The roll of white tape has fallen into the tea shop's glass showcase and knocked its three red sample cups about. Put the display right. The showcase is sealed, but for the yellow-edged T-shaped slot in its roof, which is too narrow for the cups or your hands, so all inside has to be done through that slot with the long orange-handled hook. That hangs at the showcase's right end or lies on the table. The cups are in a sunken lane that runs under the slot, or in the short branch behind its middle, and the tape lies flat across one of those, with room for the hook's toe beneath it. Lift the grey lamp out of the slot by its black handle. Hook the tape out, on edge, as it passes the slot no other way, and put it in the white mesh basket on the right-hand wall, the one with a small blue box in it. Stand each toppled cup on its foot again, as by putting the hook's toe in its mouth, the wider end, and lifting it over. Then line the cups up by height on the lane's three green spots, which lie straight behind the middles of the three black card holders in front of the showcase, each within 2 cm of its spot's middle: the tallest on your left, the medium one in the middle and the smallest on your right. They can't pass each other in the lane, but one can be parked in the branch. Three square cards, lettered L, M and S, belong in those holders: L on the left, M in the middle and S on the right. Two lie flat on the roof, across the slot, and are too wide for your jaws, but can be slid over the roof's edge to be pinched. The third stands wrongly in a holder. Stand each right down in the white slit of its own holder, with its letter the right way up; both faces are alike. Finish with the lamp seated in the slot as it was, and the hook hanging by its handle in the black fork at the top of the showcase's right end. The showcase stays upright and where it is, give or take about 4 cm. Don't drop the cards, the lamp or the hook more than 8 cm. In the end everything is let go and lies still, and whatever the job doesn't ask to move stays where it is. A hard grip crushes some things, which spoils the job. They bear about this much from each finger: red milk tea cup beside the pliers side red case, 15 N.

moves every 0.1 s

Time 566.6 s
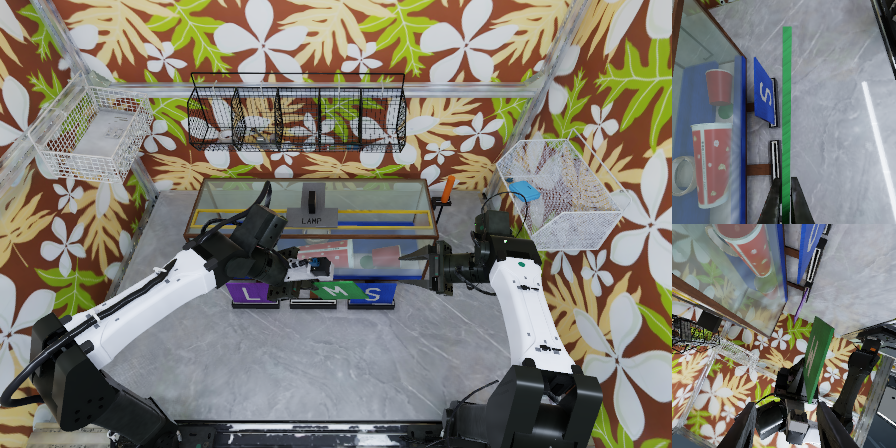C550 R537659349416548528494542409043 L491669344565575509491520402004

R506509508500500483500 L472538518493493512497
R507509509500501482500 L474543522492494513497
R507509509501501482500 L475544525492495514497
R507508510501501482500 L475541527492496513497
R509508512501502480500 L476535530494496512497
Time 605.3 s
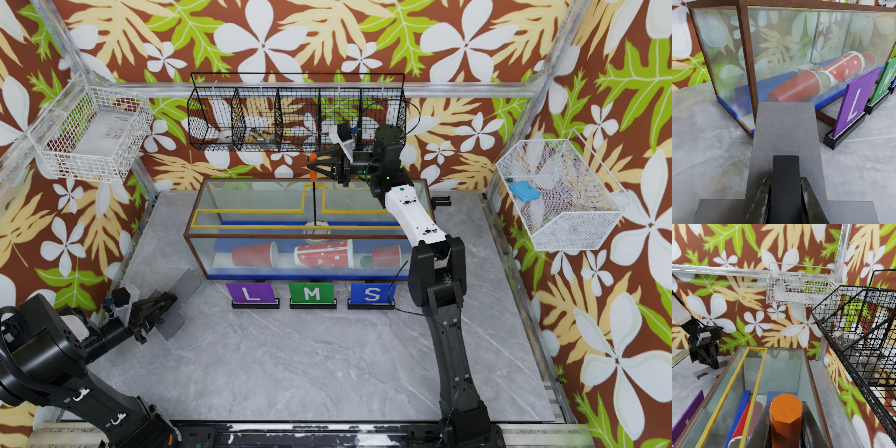C550 R486641413400497500500494600018 L399699354568516572573499431016

hold
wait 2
R499507502500500499490
R498515505499501498490
R497515504
R497516504
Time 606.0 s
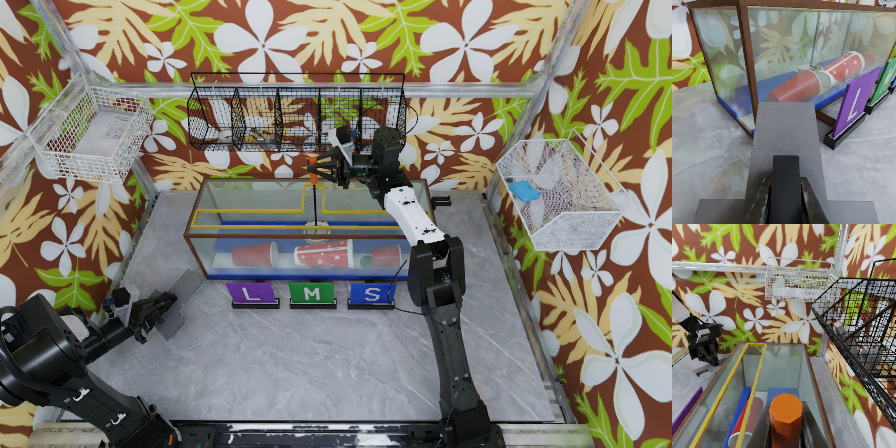C550 R486644414400498500500496600018 L399699354568516572573499431016

R497514503499501499490
R497515503
R497515503500502499490
R496514503500502499490
R496512502
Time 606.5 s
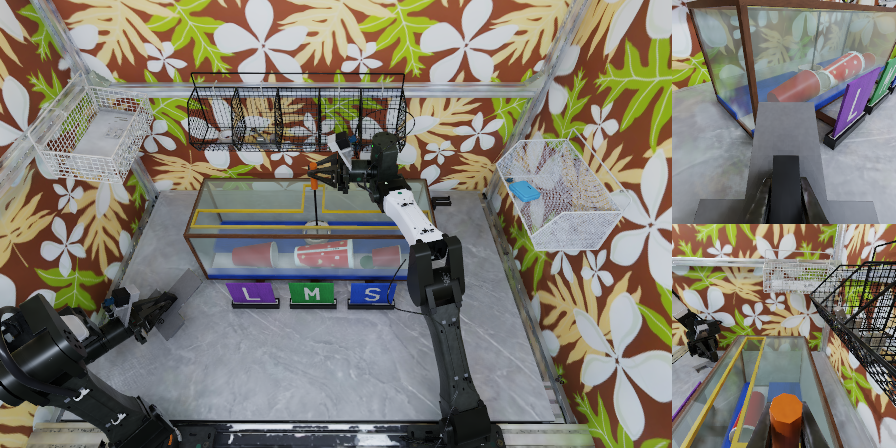C550 R485649415400500501501499600018 L399699354568516572573499431016

R496507502
R496508502501501499490
R496507501
R496507501
R497505501
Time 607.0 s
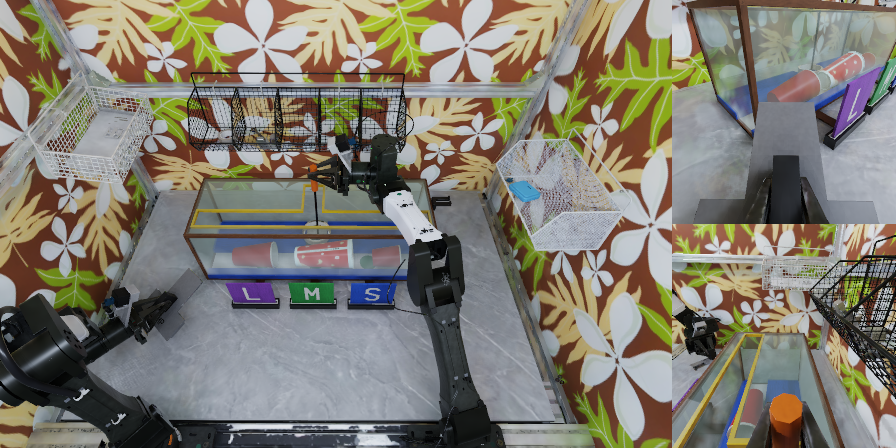C550 R485651415400500501501498600018 L399699354568516572573499431016

R497505501
R497505501
R497505501
R498504501
R498502501
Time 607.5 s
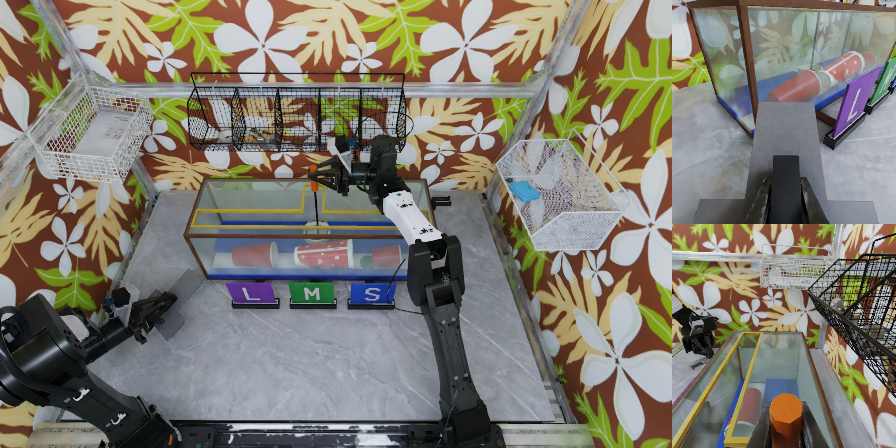C550 R485651416400500502502497600018 L399699354568516572573499431016

R498502500
R498501499
R498499499
R499499499
hold
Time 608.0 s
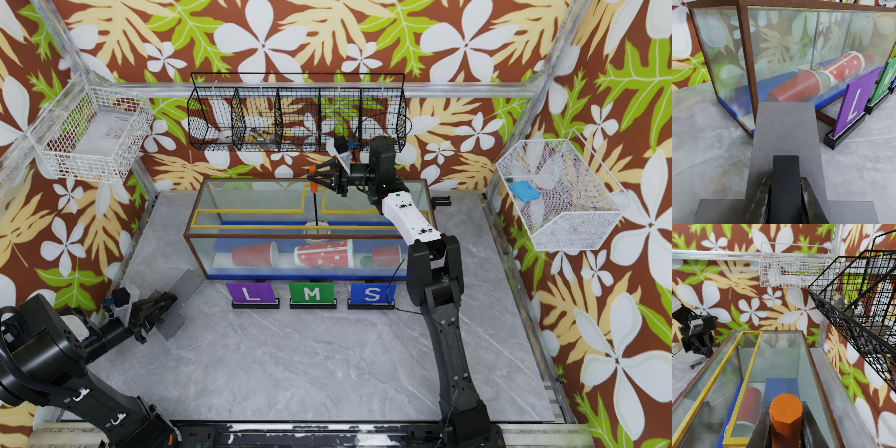C550 R485652416400501502502498600018 L399699354568516572573499431016

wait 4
R500498499
R500498499499500500490
R499498497
R498497495499500501490
R497497492
R496495489
R495496487
R494496487498500501490
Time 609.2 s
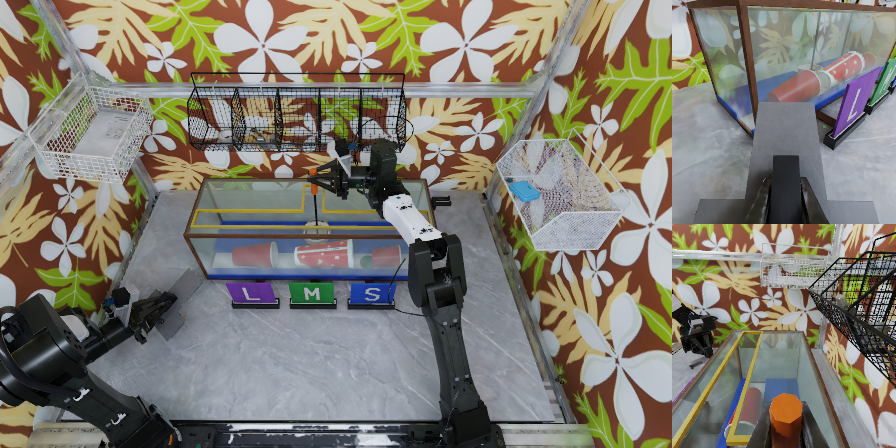C550 R485653414400500503503497600018 L399699354568516572573499431016

R493496487497499500490
R492496486496499500490
R492496486495498500490
R493495487495498500490
R495493489495498500490
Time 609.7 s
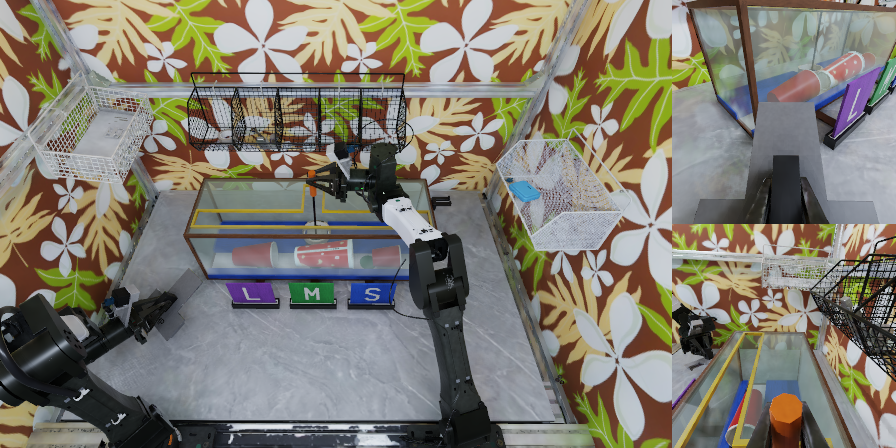C550 R484653412400499504504496600018 L399699354568516572573499431016

R496494490495498500490
R496493490495498500490
R496494491495498500490
R496494491495498500490
R496493491495498500490
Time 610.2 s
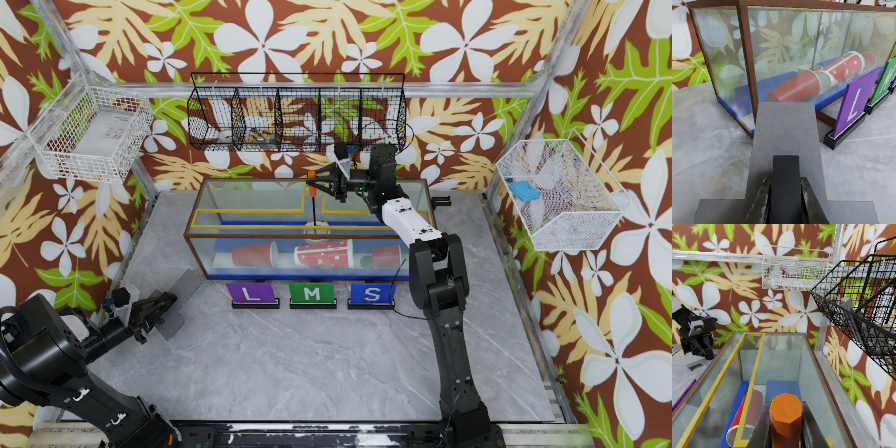C550 R484653412400499504504496600018 L399699354568516572573499431016

R496494491495498500490
R496494492496498500490
R498493494
R501493497
R503493499
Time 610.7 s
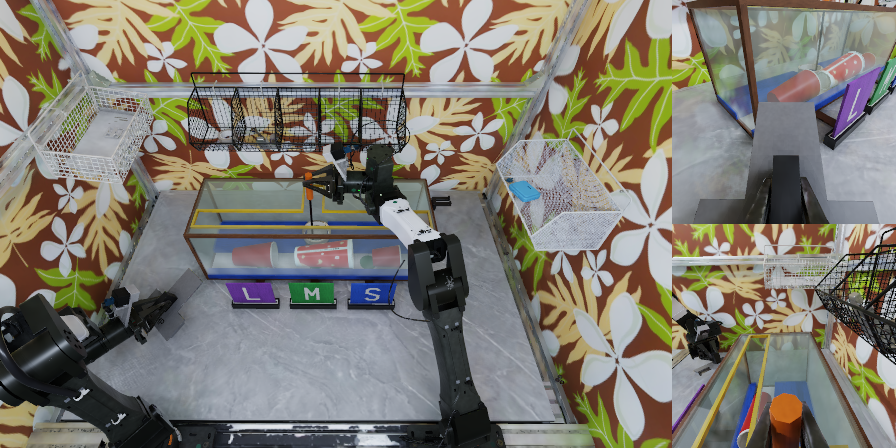C550 R482653410400499503503503600017 L399699354568516572573499431016

R503493499
R503493499
R503494500
R503494501503501500490
R502495501
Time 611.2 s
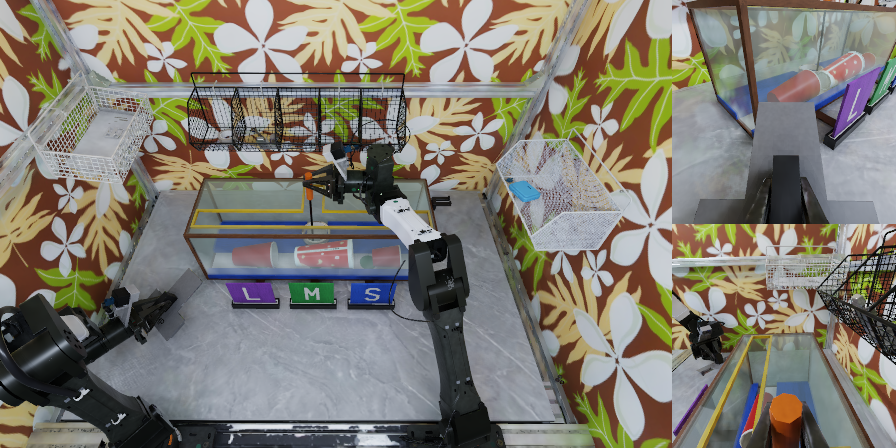C550 R483652410400499502502503600017 L399699354568516572573499431016

R501497501
R500498501
hold
hold
hold
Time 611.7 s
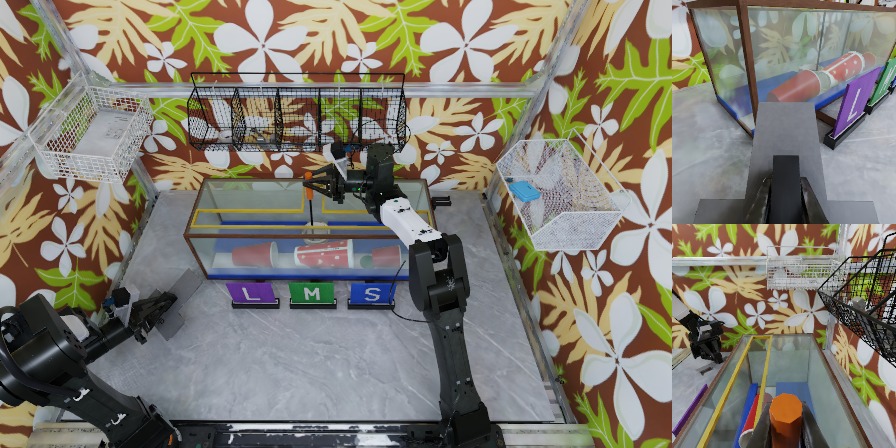C550 R483652410400499502502501600017 L399699354568516572573499431016

hold
hold
R500497502
R501496504499500500490
R501494505
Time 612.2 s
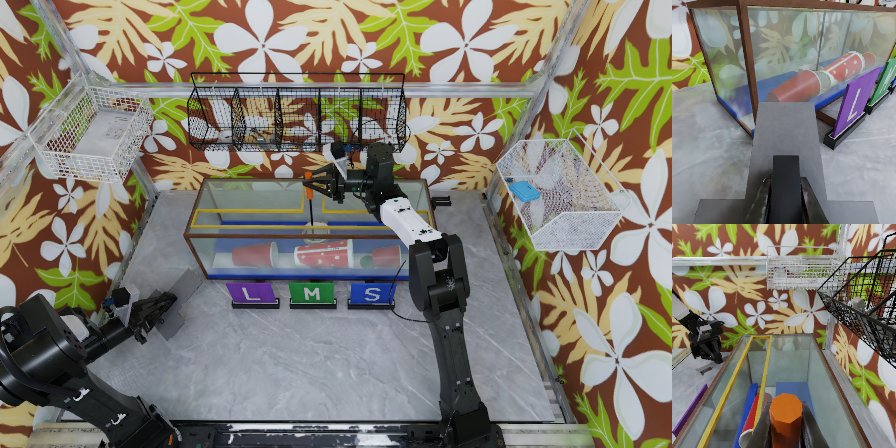C550 R483651410400499502502501600017 L399699354568516572573499431016

R500494506498500500490
R500495507
R500497508497499499490
R502494508497499499490
R502495508496499499490
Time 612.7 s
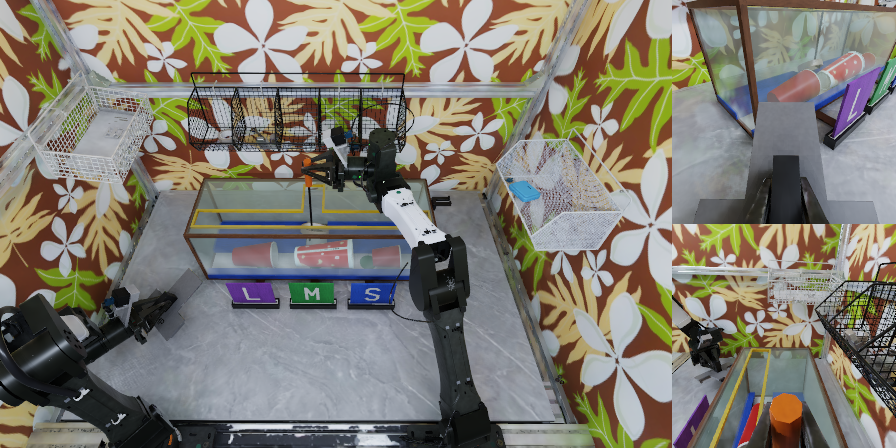C550 R483640410400498502502497600018 L399699354568516572573499431016

R504497509496499500490
R505496509495500501490
R508494510496501502490
R509492510496502503490
R510489511497504503490
